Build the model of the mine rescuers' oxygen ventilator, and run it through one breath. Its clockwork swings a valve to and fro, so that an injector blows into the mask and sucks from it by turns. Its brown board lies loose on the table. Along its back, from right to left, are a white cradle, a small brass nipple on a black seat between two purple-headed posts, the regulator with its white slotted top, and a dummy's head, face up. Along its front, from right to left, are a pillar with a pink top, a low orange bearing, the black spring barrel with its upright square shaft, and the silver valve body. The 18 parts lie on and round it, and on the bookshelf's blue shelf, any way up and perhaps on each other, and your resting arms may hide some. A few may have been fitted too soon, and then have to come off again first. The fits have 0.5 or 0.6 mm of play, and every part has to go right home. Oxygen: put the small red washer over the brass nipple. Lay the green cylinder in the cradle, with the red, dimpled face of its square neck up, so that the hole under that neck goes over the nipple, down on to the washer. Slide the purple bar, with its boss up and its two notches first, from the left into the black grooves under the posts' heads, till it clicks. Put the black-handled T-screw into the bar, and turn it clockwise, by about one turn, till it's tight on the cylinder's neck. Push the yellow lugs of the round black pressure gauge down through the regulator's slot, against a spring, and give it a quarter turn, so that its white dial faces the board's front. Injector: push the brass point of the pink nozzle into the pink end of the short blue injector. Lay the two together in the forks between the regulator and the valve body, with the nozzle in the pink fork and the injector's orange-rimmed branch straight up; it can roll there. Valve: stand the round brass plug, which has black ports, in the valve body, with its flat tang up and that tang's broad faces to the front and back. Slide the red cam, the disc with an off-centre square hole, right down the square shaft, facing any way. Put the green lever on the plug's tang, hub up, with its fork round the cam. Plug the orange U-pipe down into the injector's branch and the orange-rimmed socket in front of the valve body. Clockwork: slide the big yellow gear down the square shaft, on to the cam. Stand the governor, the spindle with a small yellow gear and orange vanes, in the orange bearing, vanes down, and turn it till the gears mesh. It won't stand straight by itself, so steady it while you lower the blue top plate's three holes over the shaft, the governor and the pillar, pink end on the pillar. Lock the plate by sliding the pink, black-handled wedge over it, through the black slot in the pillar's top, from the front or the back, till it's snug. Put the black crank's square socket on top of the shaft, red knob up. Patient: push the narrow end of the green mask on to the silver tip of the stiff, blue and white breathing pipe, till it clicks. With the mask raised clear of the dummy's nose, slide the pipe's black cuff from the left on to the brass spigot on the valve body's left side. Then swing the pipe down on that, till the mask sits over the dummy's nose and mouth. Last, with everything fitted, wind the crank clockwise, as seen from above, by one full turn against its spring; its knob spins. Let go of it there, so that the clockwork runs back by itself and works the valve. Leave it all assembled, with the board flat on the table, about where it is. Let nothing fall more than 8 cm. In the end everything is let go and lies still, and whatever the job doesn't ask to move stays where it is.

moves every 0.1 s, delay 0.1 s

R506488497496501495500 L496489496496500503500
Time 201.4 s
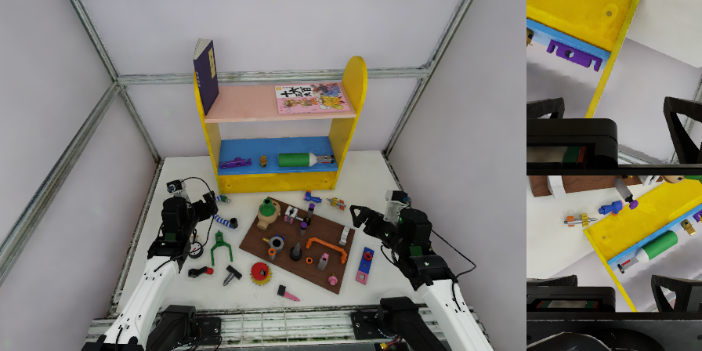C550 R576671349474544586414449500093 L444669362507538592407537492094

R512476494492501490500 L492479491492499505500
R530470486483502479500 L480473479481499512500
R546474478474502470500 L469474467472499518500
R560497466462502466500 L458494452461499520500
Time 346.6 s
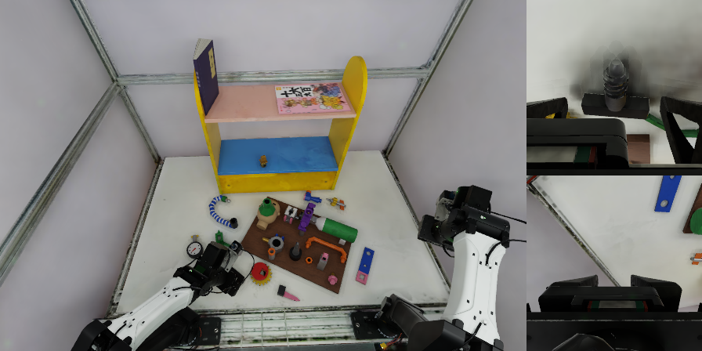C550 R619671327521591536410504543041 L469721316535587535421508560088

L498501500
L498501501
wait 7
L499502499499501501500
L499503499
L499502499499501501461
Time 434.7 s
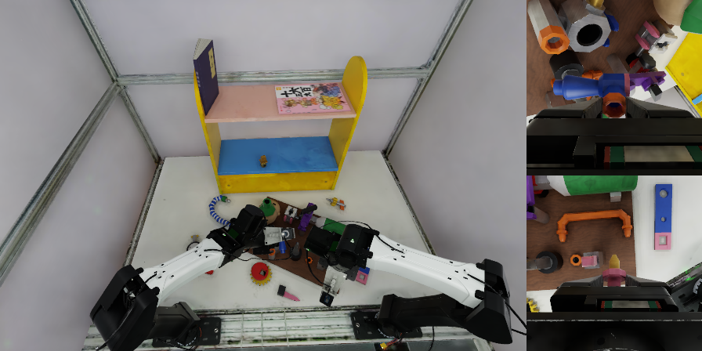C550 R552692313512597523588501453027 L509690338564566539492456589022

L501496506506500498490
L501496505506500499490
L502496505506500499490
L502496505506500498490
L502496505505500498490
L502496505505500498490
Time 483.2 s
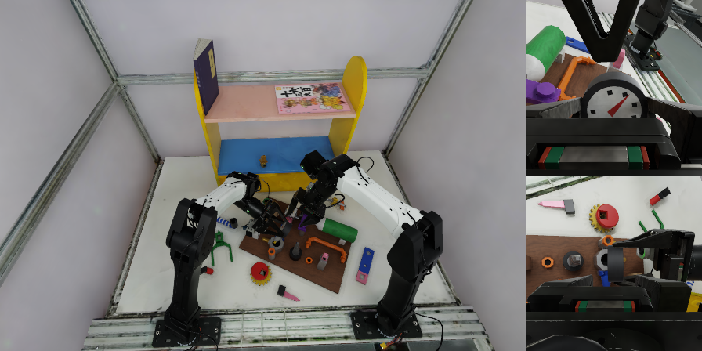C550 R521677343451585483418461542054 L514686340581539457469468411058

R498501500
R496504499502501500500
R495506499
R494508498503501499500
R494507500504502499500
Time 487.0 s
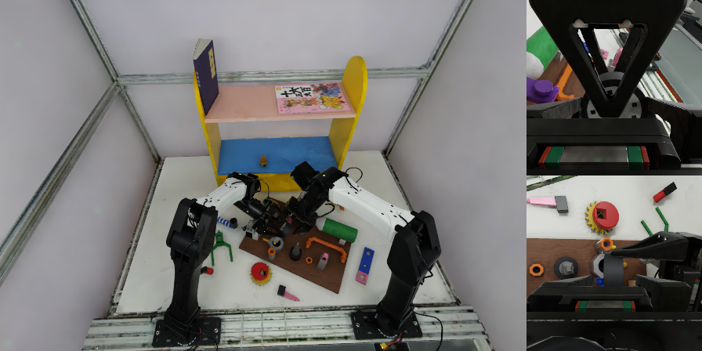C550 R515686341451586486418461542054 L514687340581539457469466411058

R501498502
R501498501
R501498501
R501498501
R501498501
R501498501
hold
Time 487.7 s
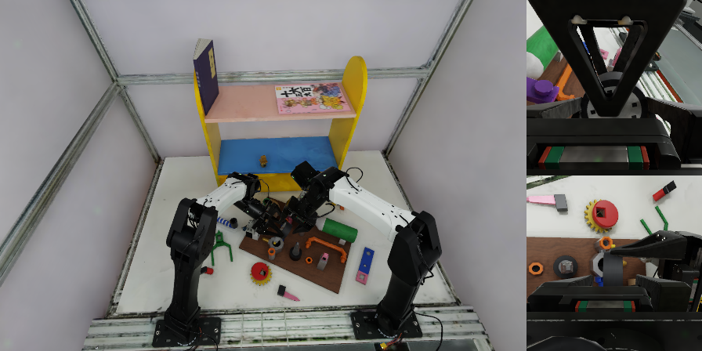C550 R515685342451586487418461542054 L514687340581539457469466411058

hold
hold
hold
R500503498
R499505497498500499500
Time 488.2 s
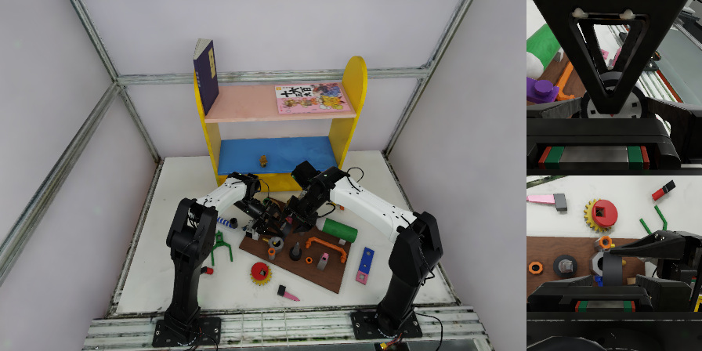C550 R516685342451586487419460542054 L514687340581539457469466411058

R499505497
R498503498
R499503498499500500460
R499503499499500500460
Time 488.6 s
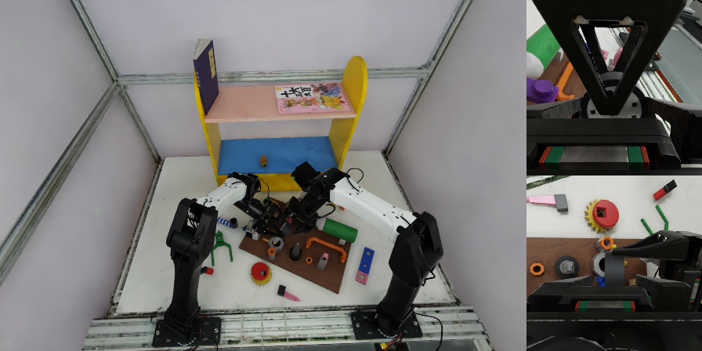C550 R516686341452587487419461543035 L514687340581539457469466411058

R499503499499500500475
R500502499499500499489
R500502499499500499489
R500502499499500500489
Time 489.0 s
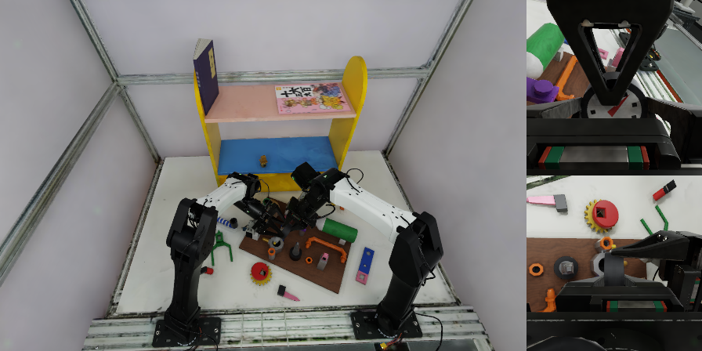C550 R516686341451586487419460543022 L514687340581539457469466411058

R500502499
R500502499
R500502499
R500502499
R499502499
R499502499
R500502499
hold
hold
R499502499
R499502499
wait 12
L500500500500500499514
L500500500500500499514
L500500500500500500511
hold
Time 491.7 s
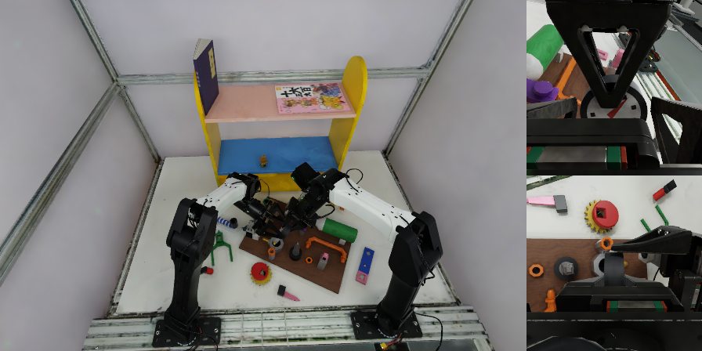C550 R515687341451586486419461544022 L514686340582538457469466411070

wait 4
L495499503
L490497506
L480492511
L470489517
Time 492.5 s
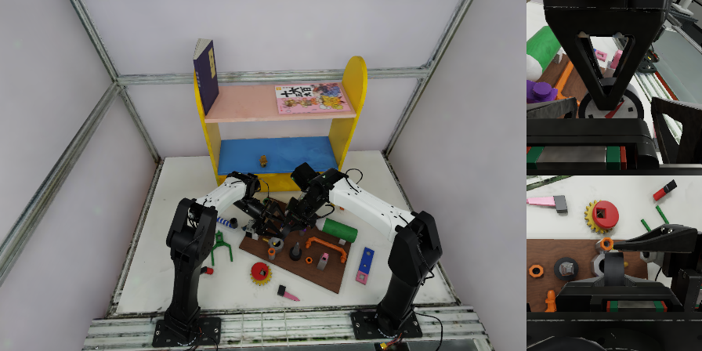C550 R515687341451586486419461544022 L513684341582538457468467411070

R502487504502499497490 L461491512504499502500
R503475508504500494490 L456495501507499503500
R507465526512500482490 L446493482522502506500
R513465540518501472490 L438485469536506508500
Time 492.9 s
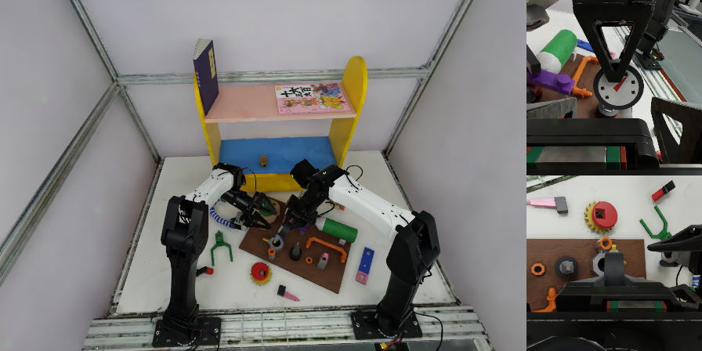C550 R515680344454588490418462542022 L500681345584540463472473408070

R521479549522503463490 L434480464548511511500
R531495551523505458490 L436483468554515513500
R539513555522507457490 L438495472553518518500
R540522560522508460490 L439503475550520522500
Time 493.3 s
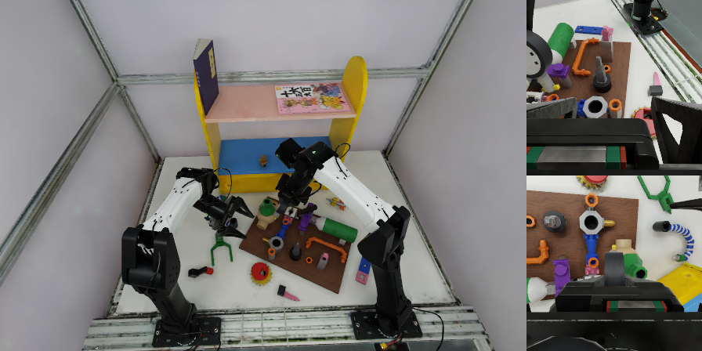C550 R515674361481597512410478537022 L481671332577561483466516407070

R535535548514507468490 L438505478548522527500
R527541534507505477490 L437504479546522531500
R520533522504504486490 L435504480542523535500
R514525516505502492490 L433504482539523539500
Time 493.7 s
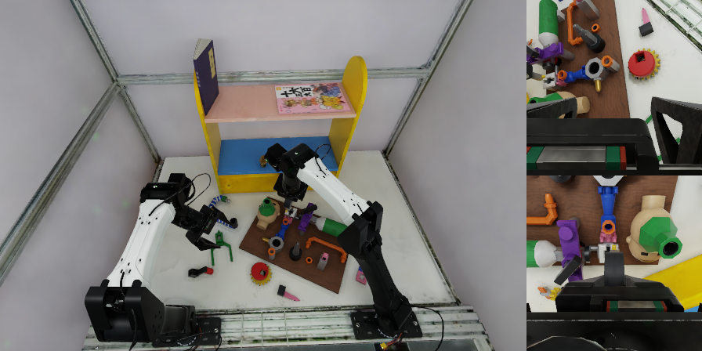C550 R522686370507598518408499540022 L464668324559581507445546430070

R508513515506502495490 L430505486534523544500
R505501513507501498490 L428505489530523547500
R503488514509501500490 L422505495524521552500
R504488511507501499490 L416505500520519555500
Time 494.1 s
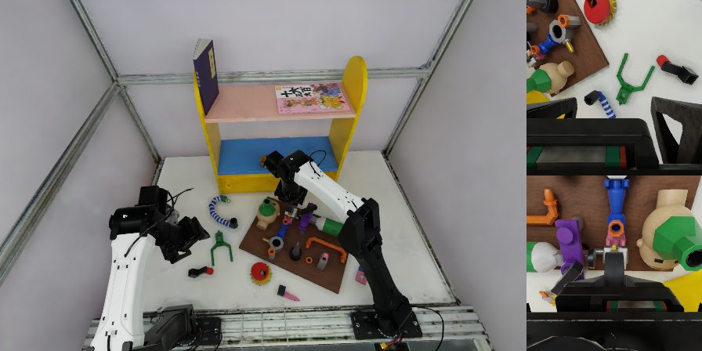C550 R522693371509598518408501540022 L445668317528592528418538457070

R506488510507501498490 L407506511512508550500
R507488509506501498490 L400506519507497544500
R507488509506501498490 L409504521503489532500
R506488508506501499490 L422504519501486522500
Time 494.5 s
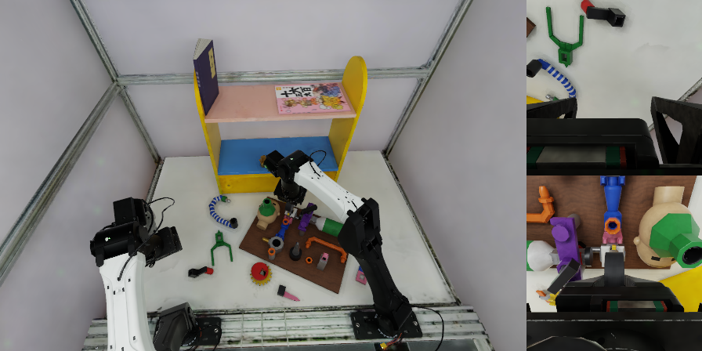C550 R522692372509598518408501540022 L421670317492593536410508457070

R506488508506501499490 L448501515502491515500
R506489508506501498490 L467498512502496511500
R507489508506501498490 L481495509503500509500
R507489507506501498490 L486495508503501508500
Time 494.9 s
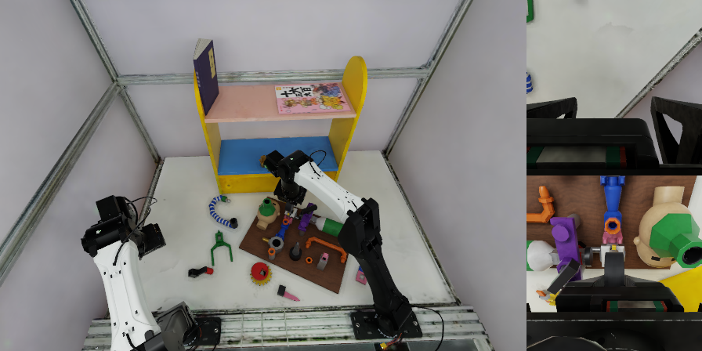C550 R522692372509598519408501540022 L411672319484593533413502450070

R507489508506501498490 L486495508502501508500
R507489507505501498490 L487495507502500507500
R507488507505501498490 L487496507502500507500
R507488507505501498490 L487496507502500507500
R506488508506501499490 L487496507502500507500
R506488508506501499490 L487496507502500507500
R506488508506501499490 L487496507502500507500
R506488508506501498490 L487496507502500507500
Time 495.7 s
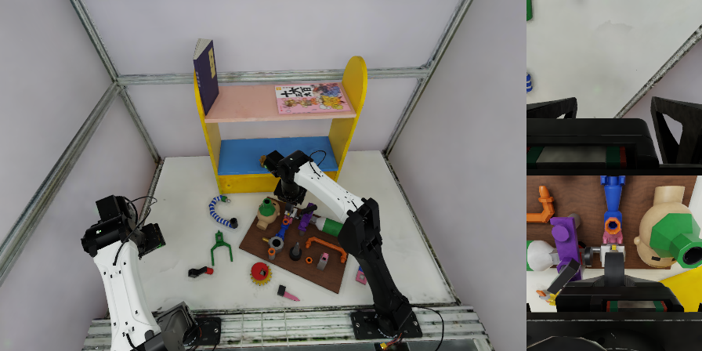C550 R522693372509598519408501540022 L410671320482593533413501450070

R507488507505501498490 L489496506502500506500
R506488507505501499490 L492498504501500504500
R505489507505501499490 L495499502
R504489507505501500490 L497500501
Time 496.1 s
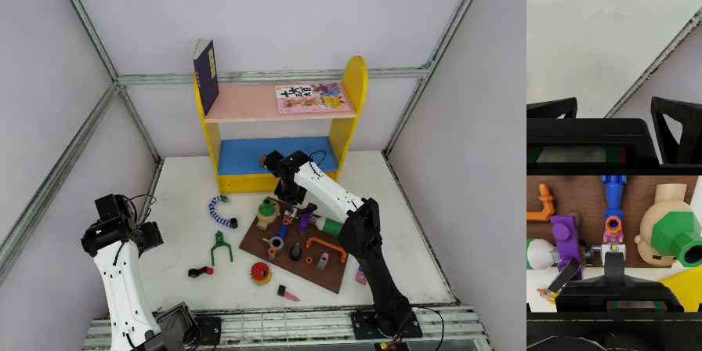C550 R523693372510598519408502540022 L408670321478591535413498451070

R504489507505501500490 L498500501
R504489506505501500490
R505489506505501499490
R505489506504501499490
R505489505504501499490
R505489506504501500490
R504489506505501500490
R504489506505501500490
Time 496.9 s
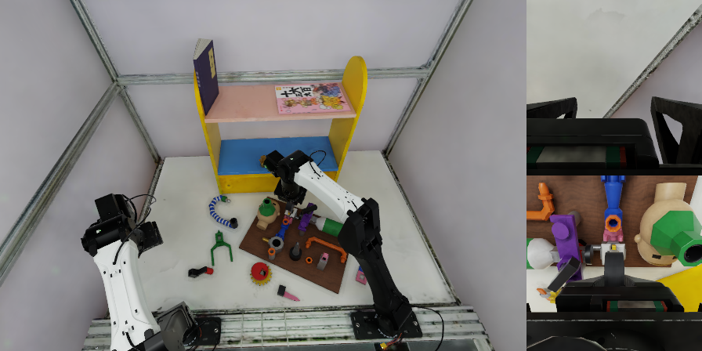C550 R523692372510598520409501540022 L408671321478591534413498451070

R504489505504501500490
R505489505504501499490
R505489505504501499490
R505489505504501500490
R504489506504501500490
R504489506504501500490
R504489506504501500490
R504489506504501500490
R504489506504501500490
R504490505504501499490
R504492503503500499490
R503494501
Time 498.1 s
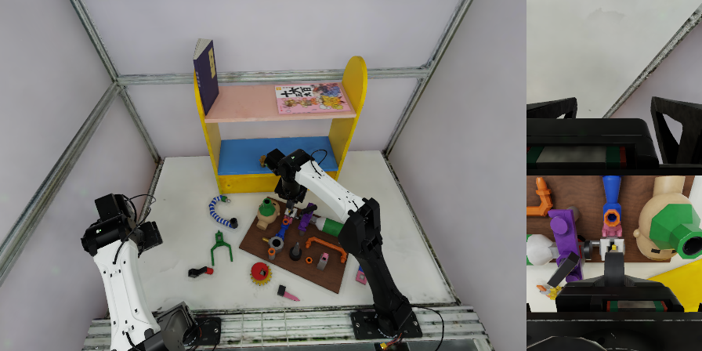C550 R523691374510597522409500541022 L408671321478591534413498450070

R502495500
R502495499
R501496499
R501495499
R501496499
R501496499
R502499500
R503502500501501501490
R504503500
R503503500
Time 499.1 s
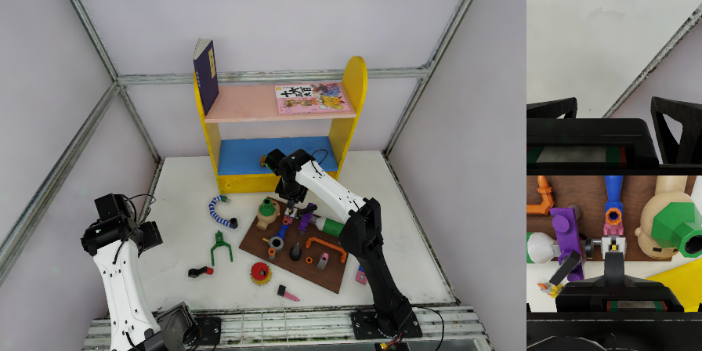C550 R524691373511597522409501541022 L408671321478591534413498450070

R500501502
R499501501
hold
hold
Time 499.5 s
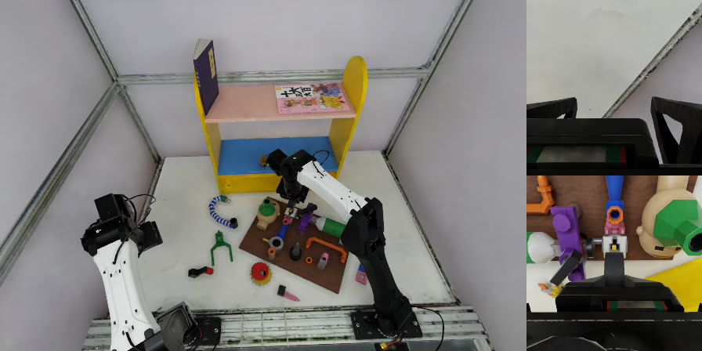C550 R524691374510597523409500541022 L408671321478591534413498450070

hold
hold
hold
hold
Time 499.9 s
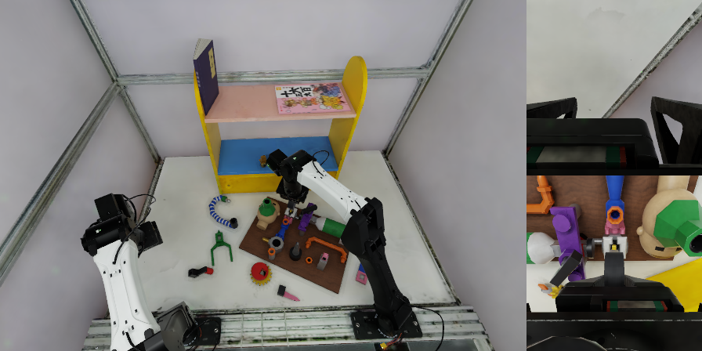C550 R525692374510597523409500541022 L408671321478591534413498450070

hold
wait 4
R499502499
R499503499
R499504499
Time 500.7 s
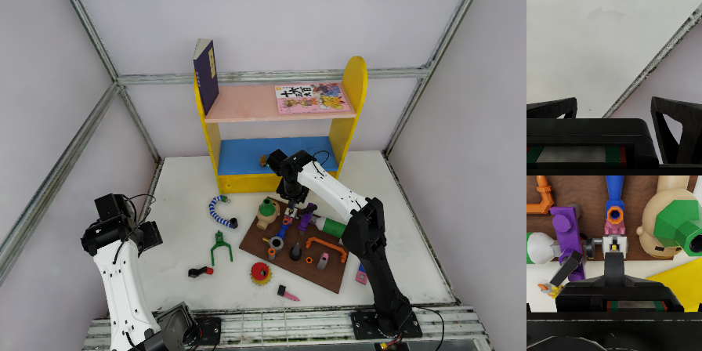C550 R525692374510597523409500541022 L408670321478591534413498450070

R498504500
R498504500
R498504501
R498504500
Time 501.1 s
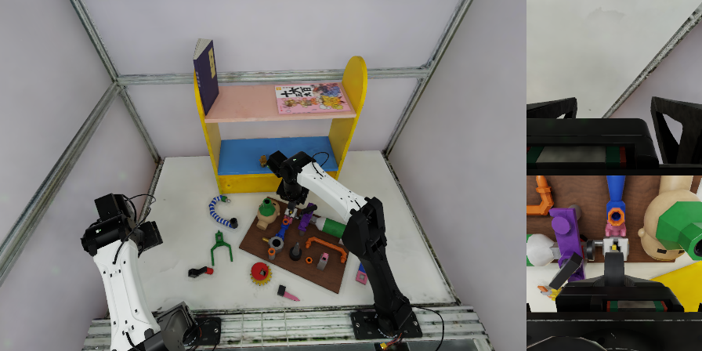C550 R525694374511597522409500541022 L408670321478591534413498450070

R498504500
R498506500
R498508500
R499508500
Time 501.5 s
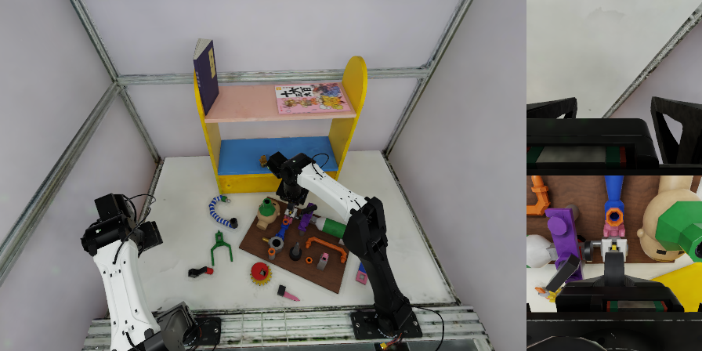C550 R524695374510597523409499541022 L408670321478591534413498450070

R499509499
R499509499
R499508500
R499512500
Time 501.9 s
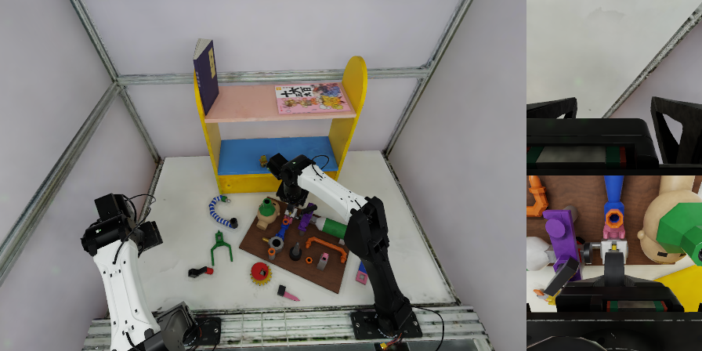C550 R524696374509597524409499541022 L408670321478591534413498450070

R499515500
R499516500
R499514500
R499512500
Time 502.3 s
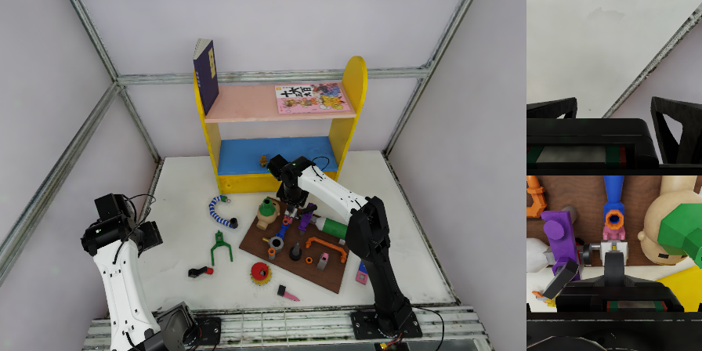C550 R524697374509597524409498541022 L408670321478591534413498450070

R499511500
R499511500
R499510500
R499510500
R499510500
R499510500
R499510500
R499510500
R499510500
R499510500
R499509500498493499490
R499509500498485499490
R498509500498473499490
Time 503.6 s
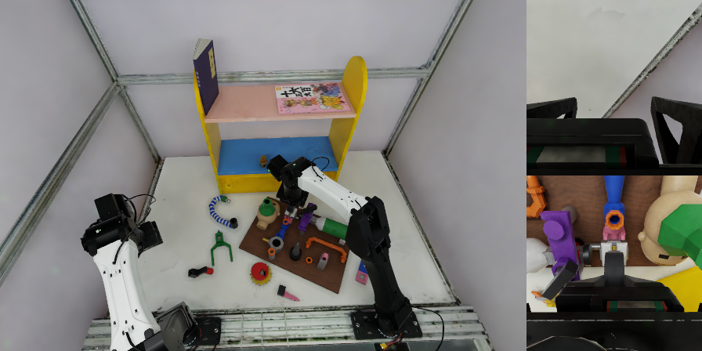C550 R524697374508597525407498538022 L408670321478591534413498450070

R498509500498464499490
R498509501498457499490
R497510501497454499490
R497510501497452498490
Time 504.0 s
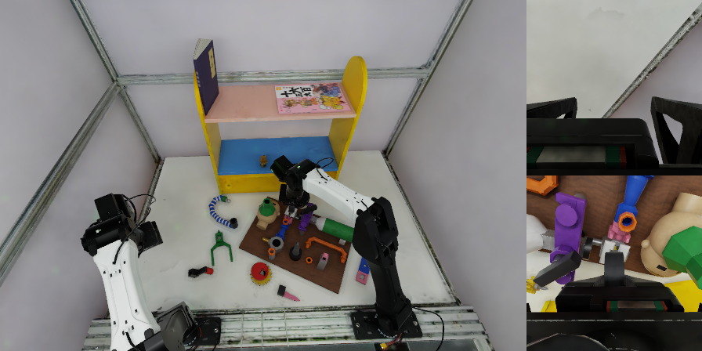C550 R524697374500596527400499504022 L408670321478591534413498450070

R497510500497451498490
R497510500498450498490
R497510499498449499490
R496509499498449499490
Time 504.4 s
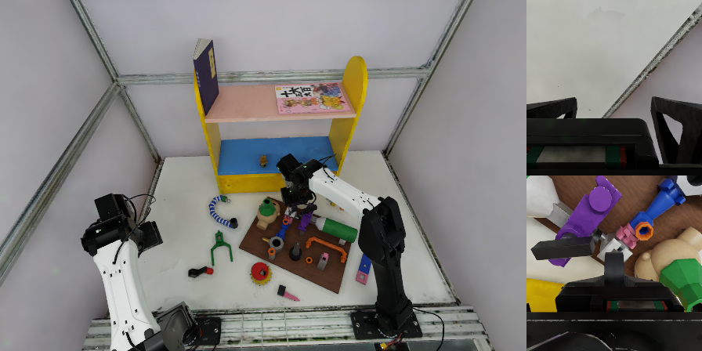C550 R524697374490597524408501460022 L408670321478591534413498450070

R496510498498449499490
R496510498498449499490
R496509498498449499490
R497509498498455499490
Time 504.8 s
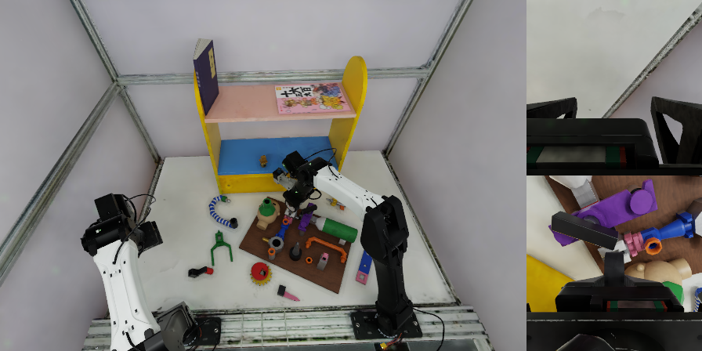C550 R523697374481597517436501423022 L408670321478591534413498450070

R497509498498461499490
R497509498498473500490
R498509498498483500490
R499509499497491501490
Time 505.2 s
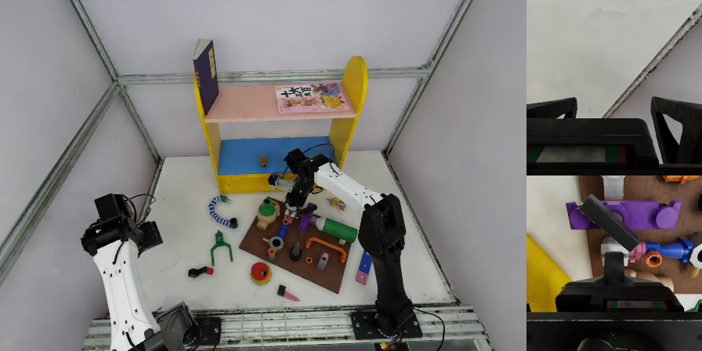C550 R523697374479597512460503408022 L408670321478591534413498450070

R499509499497495501490
R499509500497496501490
R499509500497497500490
R499509500497498501490
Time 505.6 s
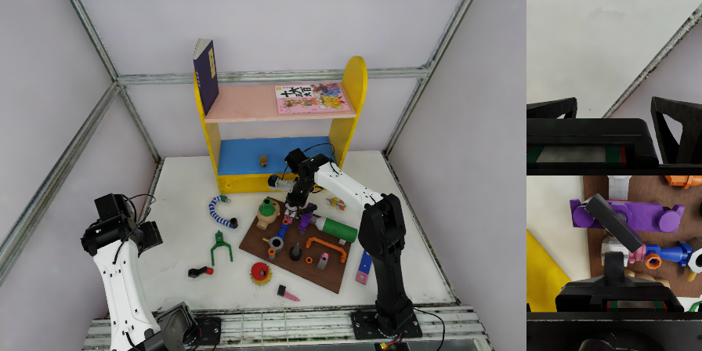C550 R523697374478597512463503407022 L408670321478591534413498450070

R499509500497498501490
R499504500498499500490
R500499500500500500490
R500499500500500500514 L510492505500504502478
R500499500500500500511 L520484510500508504478
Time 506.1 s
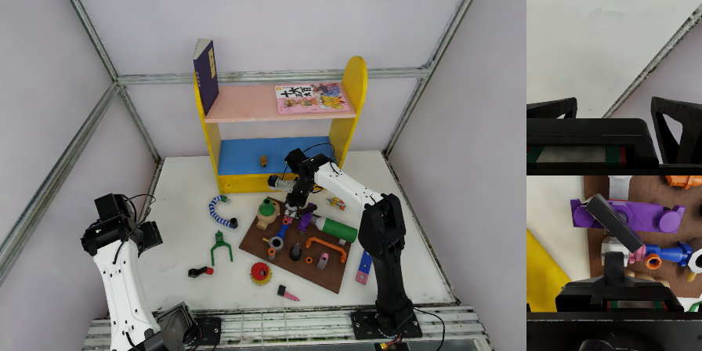C550 R523697374478597512463503407024 L408670322477591535413497451061

R499499499499500501508 L542482522501516507487
R498498498 L558487529502520509500
R499490497 L566497533505519510500
R501484497 L564501535508514510500
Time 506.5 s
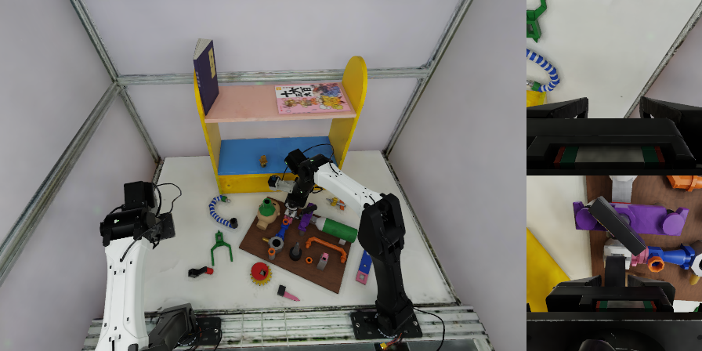C550 R524698374480597513463504407033 L427665331481588543403490478049

R504471495 L560502539514507509500
R506458494 L559505543517503507500
R514451491500503503500 L559507546519497504500
R522452485500505503500 L559506548522493501500
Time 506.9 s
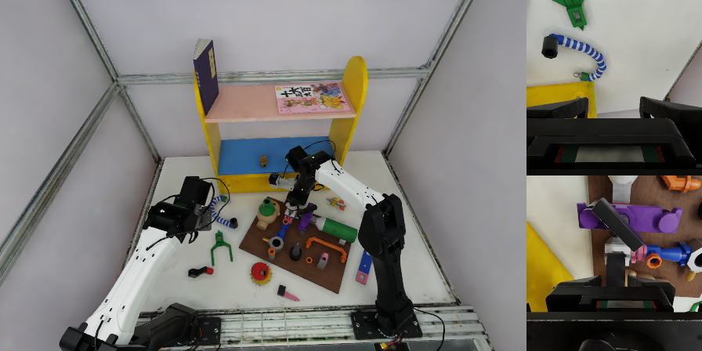C550 R525692375480597513462505408033 L450666343482581556402483494049

R542455472501513503500 L560505550523489499500
R558451464503521504500 L560504551525487496500
R568453460506527506500 L560502552525485494500
R568456465509531507500 L562496554527484491500
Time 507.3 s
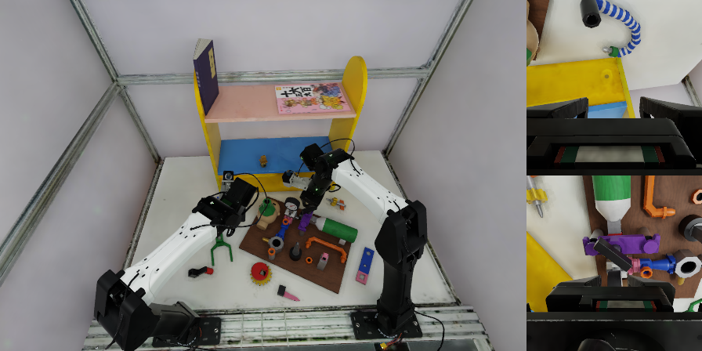C550 R542684365483597515447504415033 L471673357479570568402482488049

R567466467509533507500 L563492556527483490500
R566473469509535507500 L562494555525484490500
R566477469508537507500 L558497556520485492500
R566478468509538507500 L554500556516487493500
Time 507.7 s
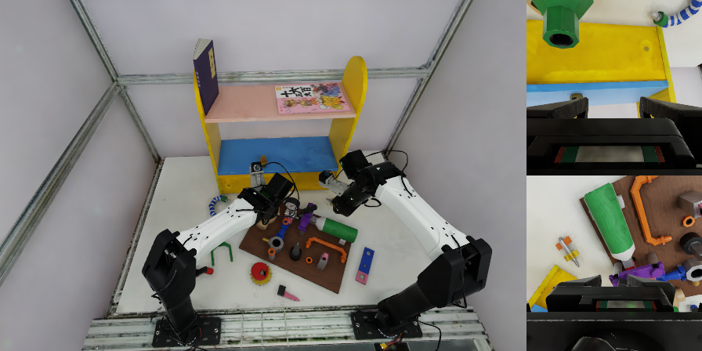C550 R566677353488596527421507440033 L493674376475557578404493475049

R566479468509540506500 L535499556511489495500
R567482466509541506500 L516501552507491498500
R568484465508543505500 L499501537504493501500
R568487462507544504500 L487502528502494502500
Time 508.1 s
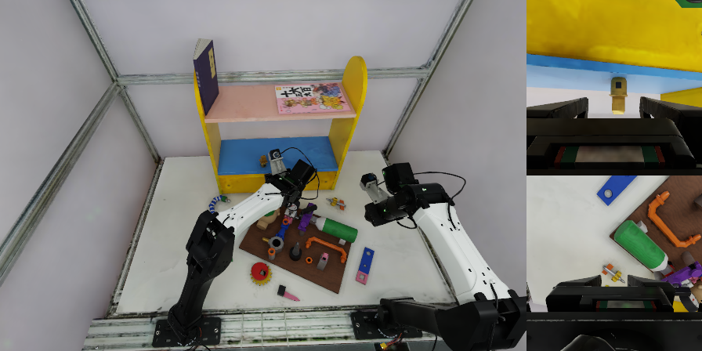C550 R590674343499592538402507481033 L505674394474551582405503468049

R567489460505544503500 L487504513500496504500
R566492459504543502500 L493505504499498504500
R555494464503537502500 L498506500499499504500
R543495470502529502500 L499507499499499504500
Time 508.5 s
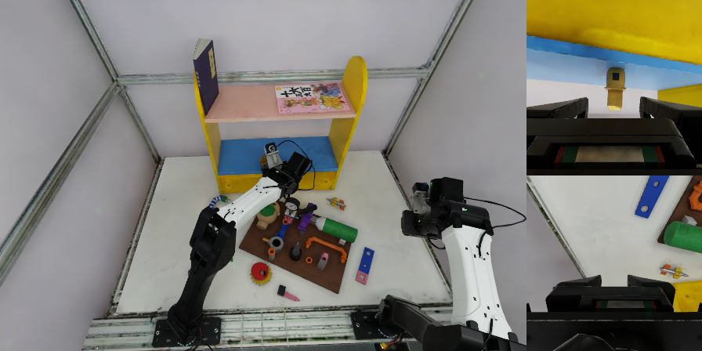C550 R614672331518591537405506531033 L502674397471550582406504465049

R521494483502516501500 L499507499499499504500
R507494491503507501500 L499507499499499504500
R497493497503501501500 L499507499499499504500
R495494498503500501500 L499507499499499504500
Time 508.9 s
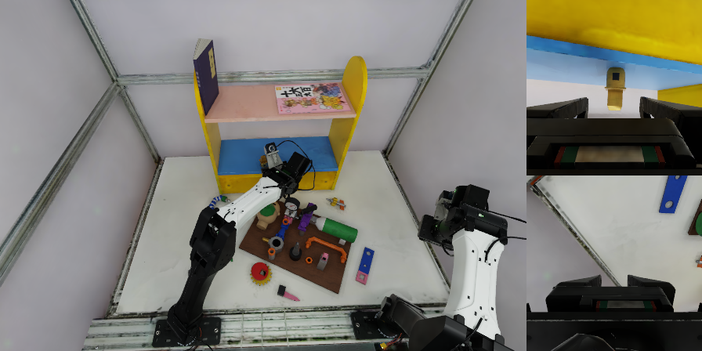C550 R621673328523591534410506544033 L502674397471550582406503465049

R495493499503500501500 L499506499499500503500
R495493499503500501500 L499504499
R495493499503499501500 L499501499
R495493499503499501500 L500501498
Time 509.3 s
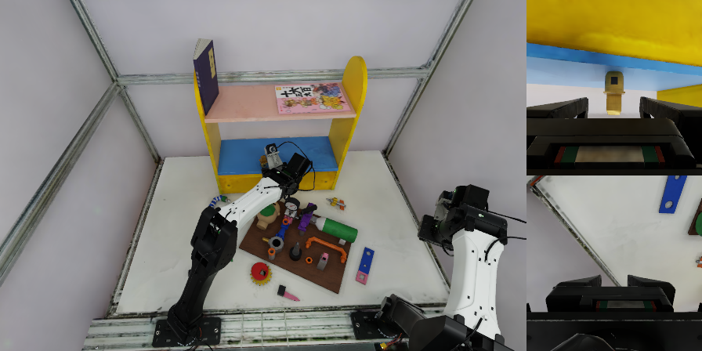C550 R620673327523591534410506544033 L502675397470550581406501465049

R495493499503499501500 L500501498
R495493499503499501500
R495493499503499501500
R495493499503499501500
R495493499503499501500
R496493499
R497494500 L499501499
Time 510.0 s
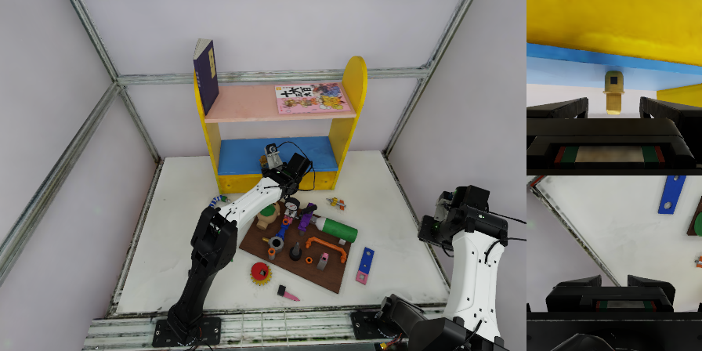C550 R620672327522591534410505544033 L502675397469550581406500465049

R498495501
R499495501
R499495502
R499495502
R500495502
R500495502
R500495502
R500495502
R500495502
R500495502
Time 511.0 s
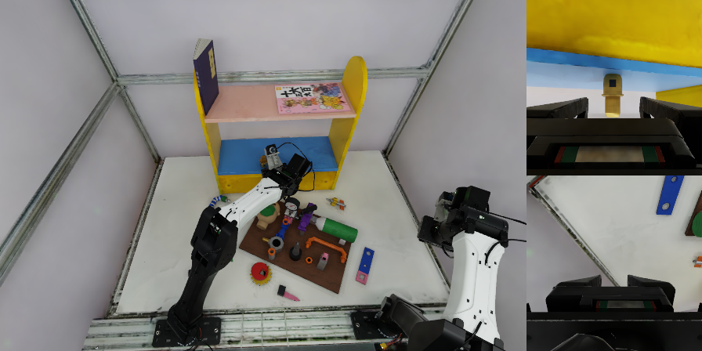C550 R619672327522591535410505544033 L502676397469550581406500465049

R500496501
R500497501
hold
hold
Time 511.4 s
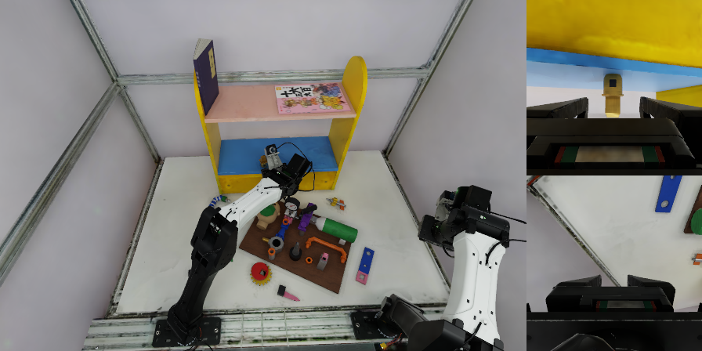C550 R619671327522591536410504544033 L502676397469550581406500465049

L499498503
L498498505
L498498508
L497498510
L496498513
L496498514
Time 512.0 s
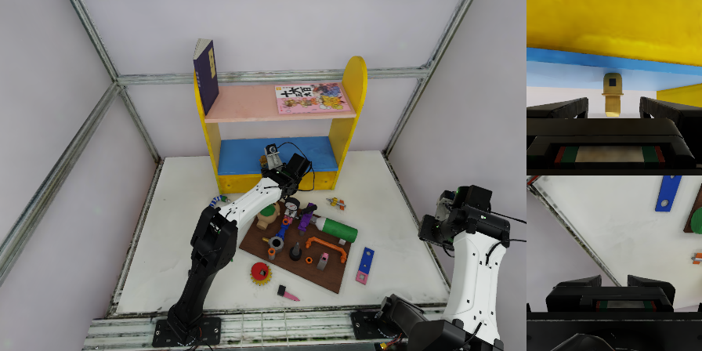C550 R619671327522591536410504544033 L501675398469549581406499465049

L498499515500499499500
L500503515
L500507515
L497511513497500501500
